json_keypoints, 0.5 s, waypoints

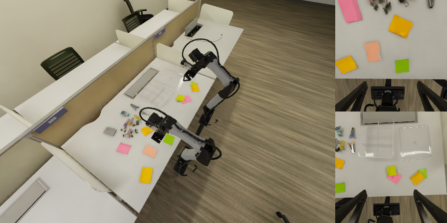R 269 -276 315, 48 -1 -88, -3 -100 -1, 93. L 222 214 193, 26 0 -97, 3 -100 1, 93. Camera -5 473 1016, 28 -46 -84, -85 -52 0
{"right": {"points": [211.4, -274.6, 420.1, 270.6, -219.1, 315.2, 267.3, -332.2, 314.5]}, "left": {"points": [191.1, 214.6, 308.7, 223.8, 157.8, 193.4, 220.6, 271.0, 192.3]}}

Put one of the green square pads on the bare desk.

{"left": {"points": [161.7, 136.1, 170.5, 169.1, 79.6, 50.7, 154.5, 191.8, 50.3]}}
